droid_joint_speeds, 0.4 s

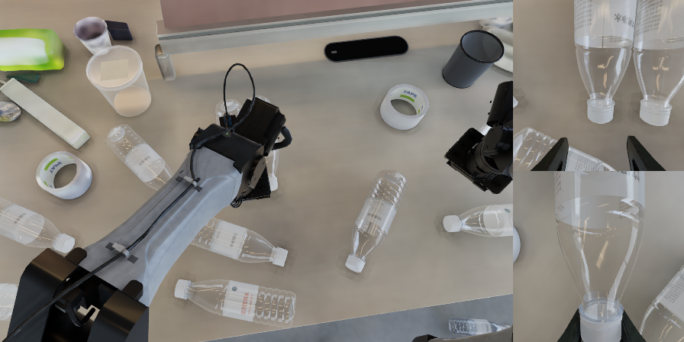R joints -27 96 64 -35 11 24, 326 -428 83, 25 -34 -91, -80 -60 0, 30. L joints -36 113 86 -53 -9 -37, 348 11 71, 23 2 -97, 4 -100 -1, 56. Camera 101 10 700, 40 -6 -91, -14 -99 0

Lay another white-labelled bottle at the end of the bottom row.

[0.72, -0.34, -0.17, -0.26, -0.04, -0.10, 0.83, 0.29, -0.10, 0.30, -0.55, -0.11, -0.70, 0.19]
